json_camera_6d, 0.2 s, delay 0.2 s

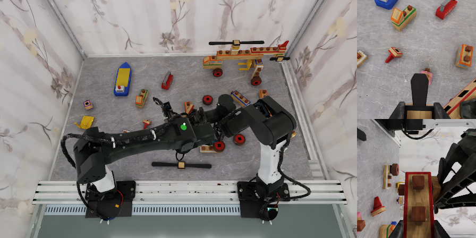R 18 22 828, -96 26 -10, -3 -45 -89, 31. L -35 28 787, -26 -26 93, 92 -34 17, 30. Camera 879, -2 -47 -88
{"right": {"position": [0.018, 0.022, 0.828], "rotation": [0.276, 0.853, -0.442, -0.030, -0.452, -0.891], "gripper": 0.031}, "left": {"position": [-0.035, 0.028, 0.787], "rotation": [-0.274, -0.902, -0.333, 0.925, -0.343, 0.166], "gripper": 0.030}}

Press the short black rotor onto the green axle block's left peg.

{"right": {"position": [0.019, 0.022, 0.830], "rotation": [0.276, 0.845, -0.458, -0.041, -0.466, -0.884], "gripper": 0.000}, "left": {"position": [-0.035, 0.023, 0.782], "rotation": [-0.279, -0.893, -0.354, 0.924, -0.350, 0.153], "gripper": 0.000}}
